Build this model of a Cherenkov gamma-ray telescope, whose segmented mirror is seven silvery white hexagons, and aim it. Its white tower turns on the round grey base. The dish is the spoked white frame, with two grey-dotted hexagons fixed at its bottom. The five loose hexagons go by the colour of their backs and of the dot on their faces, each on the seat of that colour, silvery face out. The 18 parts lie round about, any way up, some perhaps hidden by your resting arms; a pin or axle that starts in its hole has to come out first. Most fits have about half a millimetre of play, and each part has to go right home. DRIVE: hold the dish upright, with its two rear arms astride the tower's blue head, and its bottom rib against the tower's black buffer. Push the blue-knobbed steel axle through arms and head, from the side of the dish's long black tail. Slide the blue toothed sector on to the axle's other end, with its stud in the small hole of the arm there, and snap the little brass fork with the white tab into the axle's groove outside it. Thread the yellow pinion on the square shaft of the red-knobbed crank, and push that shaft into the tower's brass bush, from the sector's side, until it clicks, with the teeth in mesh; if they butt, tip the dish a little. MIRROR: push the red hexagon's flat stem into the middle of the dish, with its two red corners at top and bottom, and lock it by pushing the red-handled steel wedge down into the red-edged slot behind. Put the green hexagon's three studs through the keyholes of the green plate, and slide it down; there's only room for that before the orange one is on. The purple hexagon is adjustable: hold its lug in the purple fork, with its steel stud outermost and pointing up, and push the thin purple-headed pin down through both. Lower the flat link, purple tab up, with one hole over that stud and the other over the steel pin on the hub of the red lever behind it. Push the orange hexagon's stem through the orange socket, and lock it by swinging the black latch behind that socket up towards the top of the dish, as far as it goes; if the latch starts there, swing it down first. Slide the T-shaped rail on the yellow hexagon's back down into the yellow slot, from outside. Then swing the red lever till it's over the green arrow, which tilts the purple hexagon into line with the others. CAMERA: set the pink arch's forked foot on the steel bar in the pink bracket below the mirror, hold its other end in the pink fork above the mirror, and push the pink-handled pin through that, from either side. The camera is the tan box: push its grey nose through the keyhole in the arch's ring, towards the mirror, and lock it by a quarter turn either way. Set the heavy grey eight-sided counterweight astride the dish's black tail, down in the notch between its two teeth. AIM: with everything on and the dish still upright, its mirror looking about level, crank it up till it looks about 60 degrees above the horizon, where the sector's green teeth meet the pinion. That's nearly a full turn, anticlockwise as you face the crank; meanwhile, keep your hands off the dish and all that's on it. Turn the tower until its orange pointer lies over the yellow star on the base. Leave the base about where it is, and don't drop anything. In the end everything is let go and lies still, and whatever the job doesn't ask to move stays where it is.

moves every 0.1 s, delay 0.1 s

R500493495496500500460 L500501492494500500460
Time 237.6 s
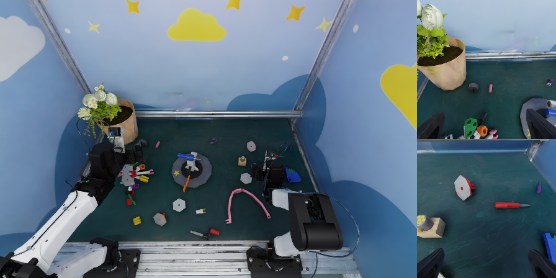C550 R564699377516553584599495484093 L416653375503533594600498498094

R499485491493500500460 L500502485488501500460
R498470488492500501465 L500498477483501500465
R496457489492499501486 L500490472482500499486
R495462487491499502493 L500491471482500499492
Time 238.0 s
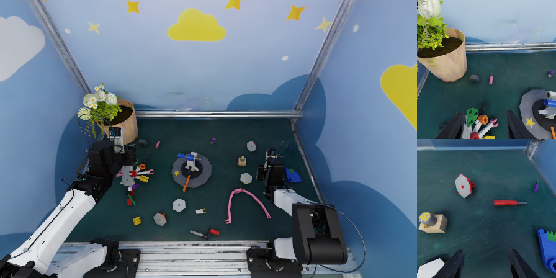C550 R564691375516556581599495484041 L416652372502544590600498499042

R493468483489499502500 L500496470481501499500
R491473480488499503500 L501500470480501500500
R490469480489498503500 L502499470480501500500
R492476484492499503500 L502501477485501500500
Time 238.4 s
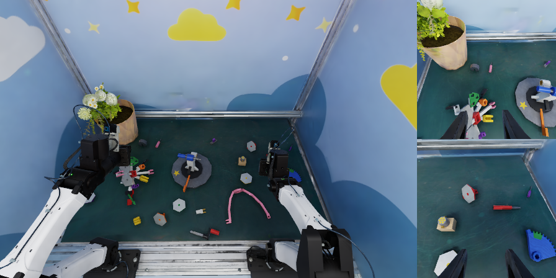C550 R563680372515561578599495485041 L415649365502556583600498499041

R491474482492499503500 L502502476484500500500
R488474479490498503500 L501502475483500500500
R485464477490498504500 L502496473482500500500
R489469482494499503500 L501497478487500500500
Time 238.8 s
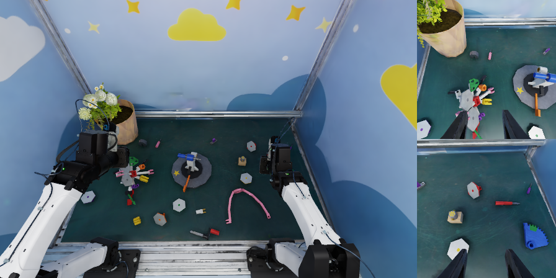C550 R560672368512567574599496488041 L416647360502566575600498499041

R488473478492499503500 L501499476486500500500
R487478473489499503500 L500500474484500501500
R483470470488498504500 L501494472482500501500
R488475476491499503500 L501496477486500500500
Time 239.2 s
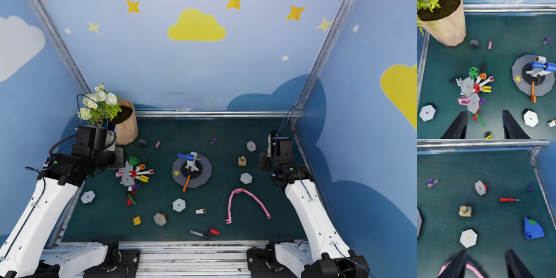C550 R555661363508571570600498490041 L416645355502575566600498500041

R488480472489500502500 L500497475485499501500
R487483468486500501500 L500498474484499501500
R483476465485499501500 L501493474484499501500
R490482473489501500500 L500496478487499501500
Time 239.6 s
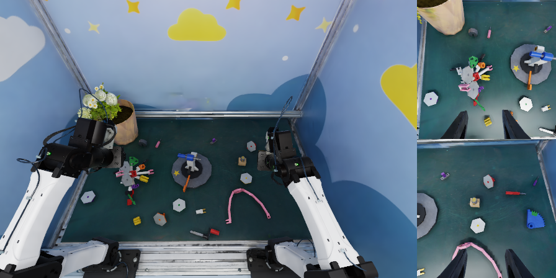C550 R549652357504577564600500494041 L416641350501582557600498500041

R491486473490501500500 L500499479489500501500
R491489474489501499500 L499501482490500501500
R488483477491500499500 L500499485492500501500
R490482480493501499500 L501498488493500501500
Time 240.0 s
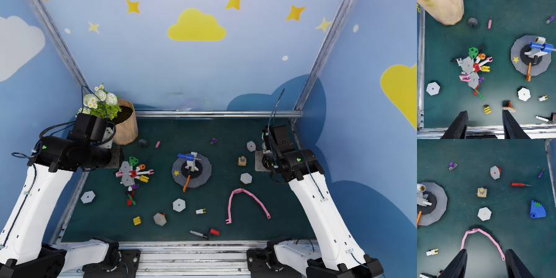C550 R543645350501582557600501498041 L416640346501587550600499501041

R495488482494502498500 L501498489494500501500
R496492485495502498500 L500499491495500500500
R497493488496501498500 L499500492496500500500
R497492491497501498500 L499501492497500500500
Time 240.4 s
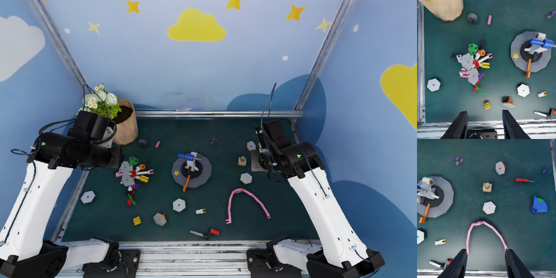C550 R540642347500584554600500499041 L417639345500588547600499500041

R498492493 L500500494
R497492494499501499500 L499500494
R498492494499500499500 L499499495
R497492494 L500500497
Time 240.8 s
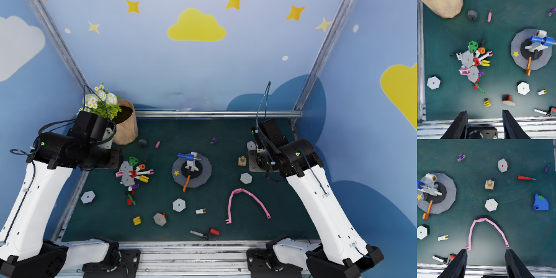C550 R538640345500586552600500500041 L417639344500589546600499500041

R499493496
R501495497
R503496498
R503497498
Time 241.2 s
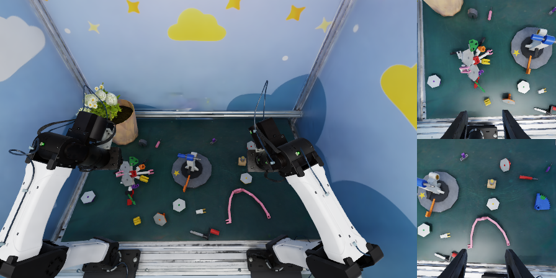C550 R536639344499586551600500501041 L417639343500589545600499501041

R503496498
R503496499
R503497499
R502498499
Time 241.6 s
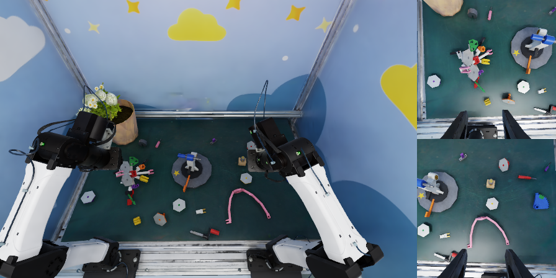C550 R537639344500586552600500500041 L417639343500589545600499501041

hold
hold
hold
hold
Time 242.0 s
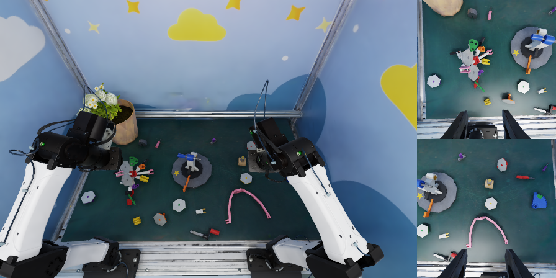C550 R537638344501586551600499500041 L417639343500589545600499501041

hold
R488504505502495503491
R476507510504491506491
R457515516507484510495
R443520519509478514500
R430523521512472517500
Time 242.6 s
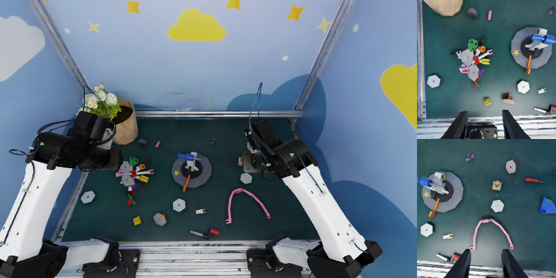C550 R531643346494585552600503508033 L417639343500589545600499501041

R422521523515469519500
R417521523517467520500
R416519523519466521500
R416518523520466521500
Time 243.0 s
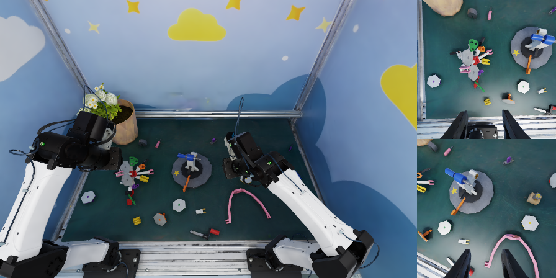C550 R508657351465578552591515538033 L417639343500589545600499501041

R416518522521465520500
R416519521521465519500
R418518518522465519500
R420518515523465519500
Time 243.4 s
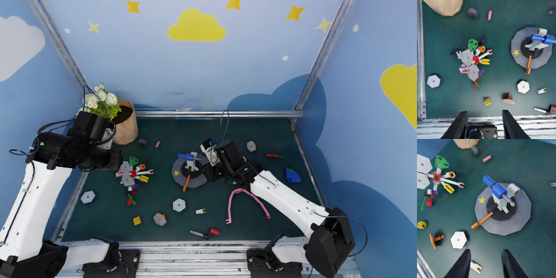C550 R488668356443567547575520563033 L417639343500589545600499501041

R422519513523465520500
R424521510523466519500
R426522508523467519500
R428524506522468518500
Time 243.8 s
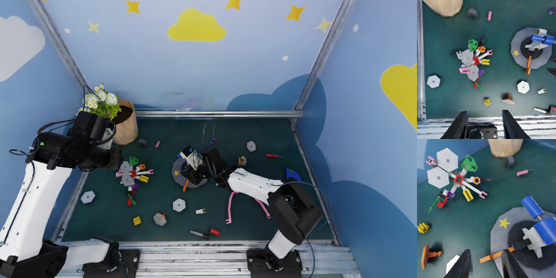C550 R466683361423554534551519584033 L417639344500589545600499501041

R429522508522469518500
R434513510522472518500
R440509508520475518500
R452505504517480515500
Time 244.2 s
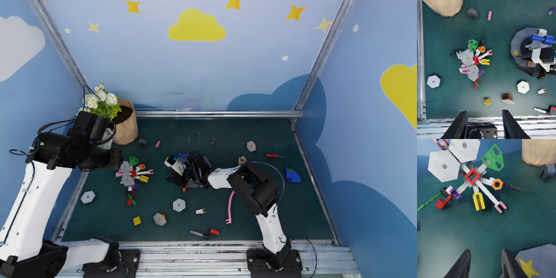C550 R446699365411543519526512596033 L417639344500589545600499501041

R460505501513483512500
R472502498510487509500
R479501498508490507500
R484503496505493505500
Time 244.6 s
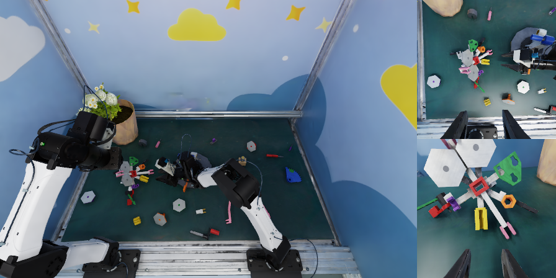C550 R434703367406533511513504599033 L417639344500589545600499501041

R484505496504495504500
R489505495503495504500
R494503496503496503500
R498500498502497503500
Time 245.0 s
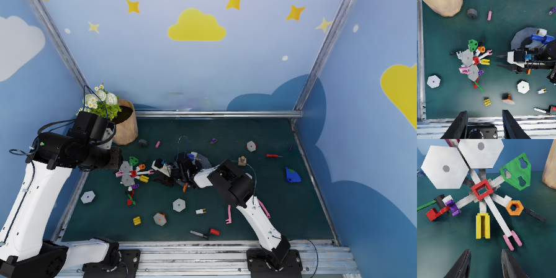C550 R430705367405531509510502599033 L417639344500589545600499501041

R499498499502497503500
R499498498502497503500
R499498498502497503500
R499499498502497502500
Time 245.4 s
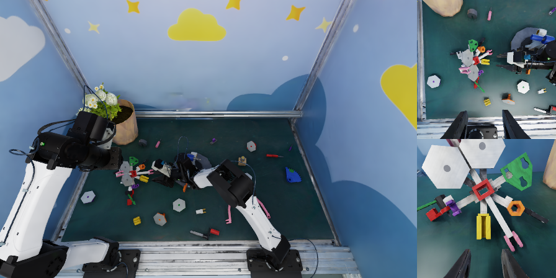C550 R430705367405530508509501600033 L417639344500589545600499501041

hold
hold
hold
hold
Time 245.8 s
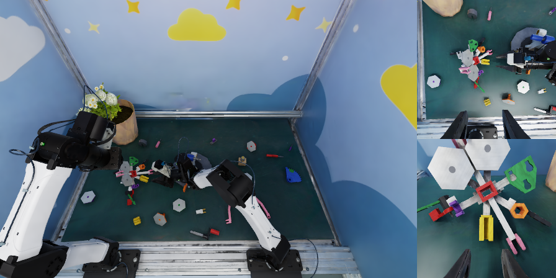C550 R429705366404529506507500600033 L417639344500589545600499501041

hold
hold
R495504500500501501500
R489508500
R485513501
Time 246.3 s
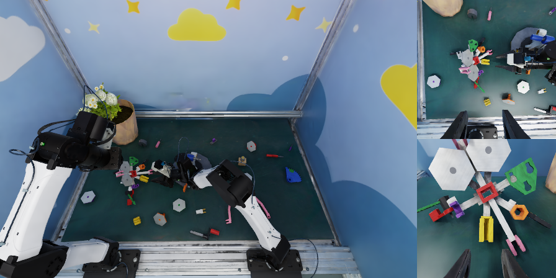C550 R429705366404528506506499600033 L417639344500589545600499501041

R484516499499501501500
R485512499
R488507501
R489502503
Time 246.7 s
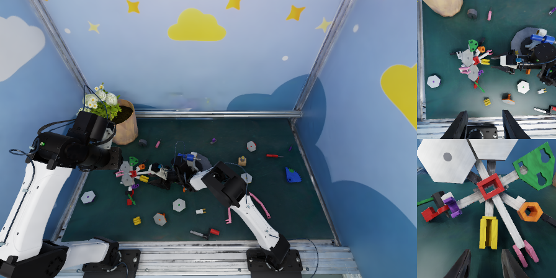C550 R424711365404527505505499600033 L417639344500589545600499501041

R489500503
R489502502
R490505501498502499500
R491507501497502498500
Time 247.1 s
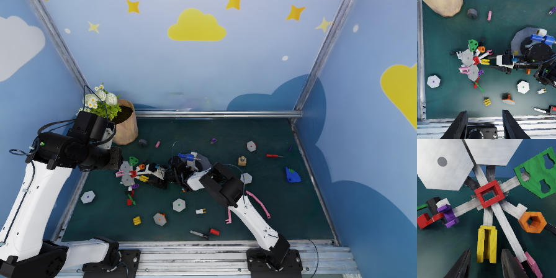C550 R420710366403525505505497600033 L417639344500589545600499501041

R493507502497503498500
R494507501497503497500
R493508501497502497500
R494508500497502497500
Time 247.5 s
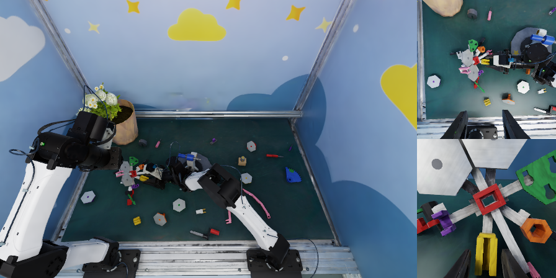C550 R418710366403525505505497600033 L417639344500589545600499501041

R497508500497502498500
R500508500496502497500
R501508500497502497500
R501507500497502498500
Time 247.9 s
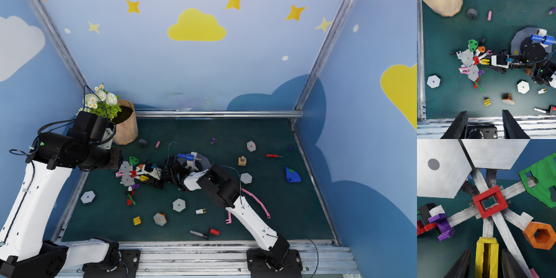C550 R416710366403525505504497600033 L417639344500589545600499501041

R500506501497502498500
R500506500497502498500
R500505500498502498500
R500502500
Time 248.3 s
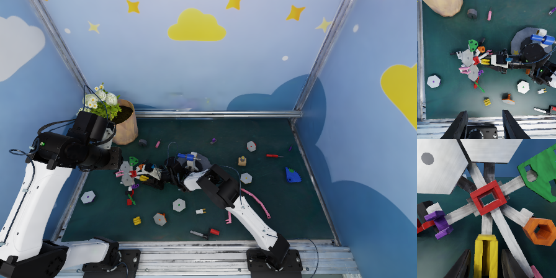C550 R417711366404526506506499600033 L417639344500589545600499501041

hold
hold
hold
hold
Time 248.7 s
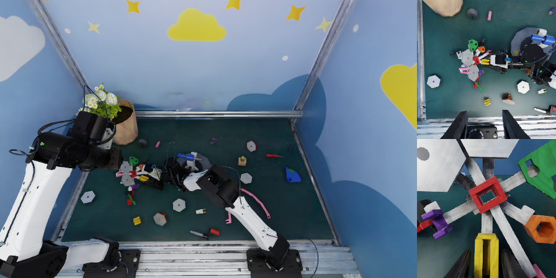C550 R416712366404527507507500600033 L417639344500589545600499501041

R501499500500500500468
R501499500500500500468
R501499500500500500479
R500499500500500500479
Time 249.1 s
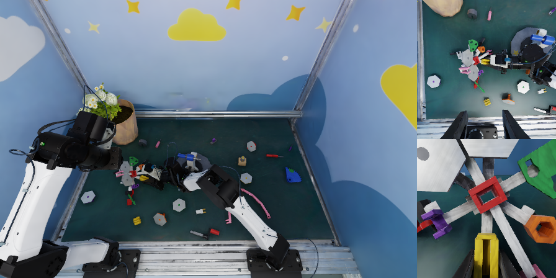C550 R416712366404527507507500600022 L417639344500589545600499501041

R500499500500500500479
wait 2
R501496500
R501494500
R501484500
R501474499
R501475499
R500476499
R499478500
R499479501502499503490
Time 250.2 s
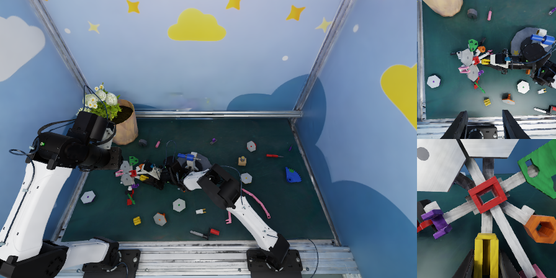C550 R417711366405530506507501600022 L417639344500589545600499501041

R499479501502499503490
R499479500502499503490
R498480500502499503490
R498482500503499504490
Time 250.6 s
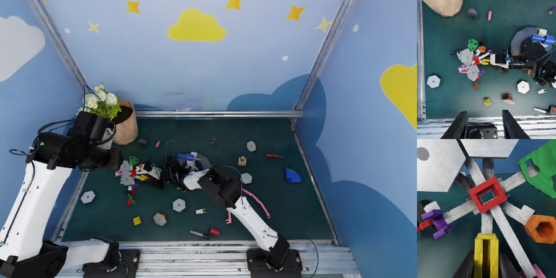C550 R417710366405531506507502600022 L417639344500589545600499501041

R498485501503499504490
R498490500502499503490
R499494500
R499495500
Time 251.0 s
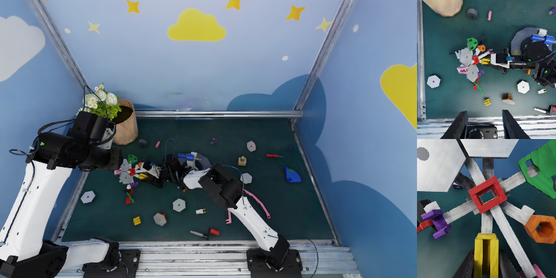C550 R417707366404529506507501600022 L417639344500589545600499501041

R499496500
R499497500
hold
hold
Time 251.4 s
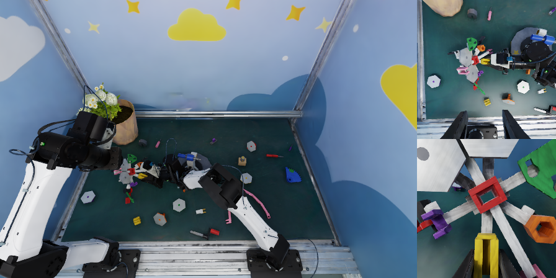C550 R416706366404527506506500600022 L417639344500589545600499501041

hold
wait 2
R505494501505503497490
R510487502509506494490
R521478505519510488490
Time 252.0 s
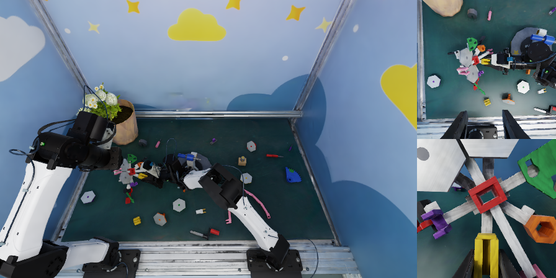C550 R417705366404528507507499600022 L417639344500589545600499501041

R528471508527513484490
R535470506533514478490
R540474506535515472490
R543481504535514467490
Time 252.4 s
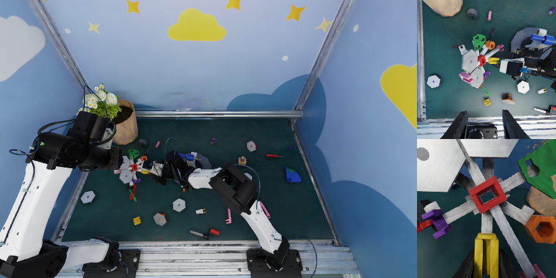C550 R425691366409535524515473595022 L417639344500589545600499501041

R546487504534514464490
R549491504532513462490
R550492504531512460490
R550491505529511458490
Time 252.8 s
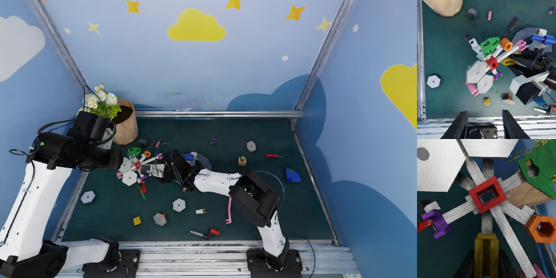C550 R436678364424544548512438577022 L417639344500589545600499501041

R550488504528511457490
R550487503527510456490
R549483503527509455490
R547478504526509455490
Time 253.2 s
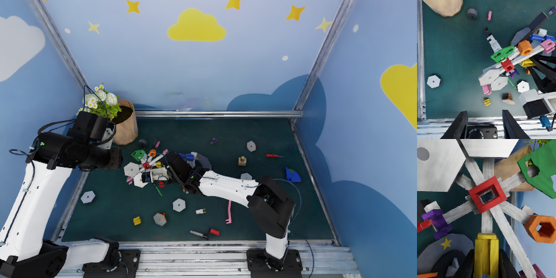C550 R448671363445552565491418557022 L417639344500589545600499501041

R546473505526509456490
R546470505525508455490
R546469504524508455490
R545470503522509455490 L506504506499498493500
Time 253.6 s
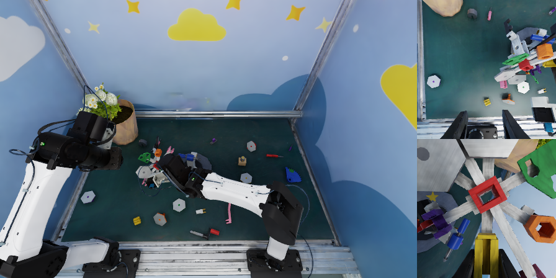C550 R459663362467550580460416537022 L417639344500589545600499501041

R543470502521509455490 L513508511499496486500
R540474501518509458490 L521515521497492475500
R537477501516509461490 L527520529495488467500
R532482501513508467490 L532524537493485460500
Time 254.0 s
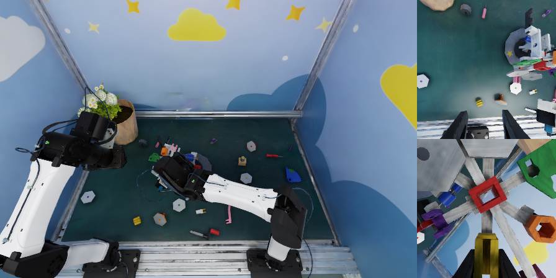C550 R468655361487543589433430524022 L420643346509590543599487505041

R527485501511508472490 L536526541492484455500
R521491501508507478490 L537527543491483453500
R517496501506506483490 L537525543490483453500
R514505501504505486490 L538523544488484454500
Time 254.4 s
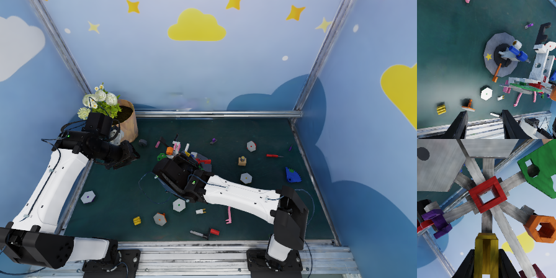C550 R473651361498537593420443520022 L429657358540585534581450530041

R512513500503505489490 L537522545487485454500
R510513500503505490490 L537524546486486454500
R508510500503504491490 L536525546485487455500
R507505501503504493490 L534524542485490460500
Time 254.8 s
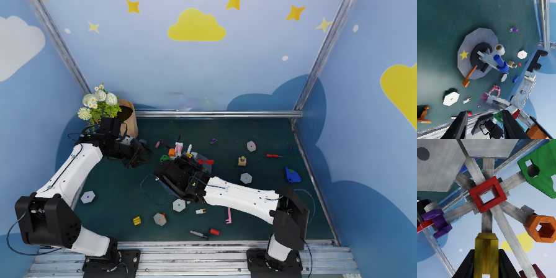C550 R475653361499536593418446520022 L438668368563572528554433551041

R507504501503504493490 L532521538485492464500
R508504501502505493490 L529517531488494471500
R508503501502505493490 L527515523490496476500
R507504501502504493490 L522508517494498482500
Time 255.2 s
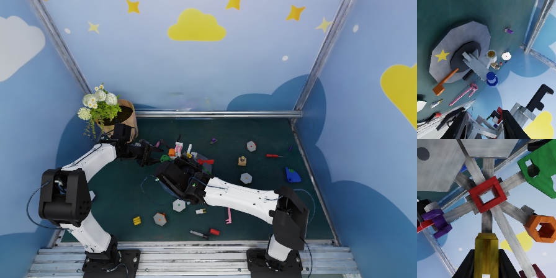C550 R475653361501534594418446520022 L446682379580555525525432569041

R505505501501503494490 L521502512497500486500
R502506501500502495490 L520500508498501491500
R501507500499501496490 L519502504499502494500
R499506500 L514502501498502495500
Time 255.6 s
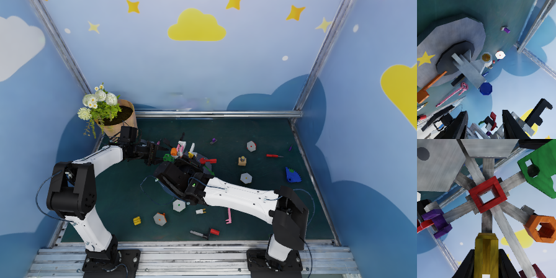C550 R477653361505533594417449522022 L451683382584549524519432571041

R498503500 L509502500498502496500
L504501499498501497500
R498498501 L503500499499501497500
R498498501 L502500498499501497500
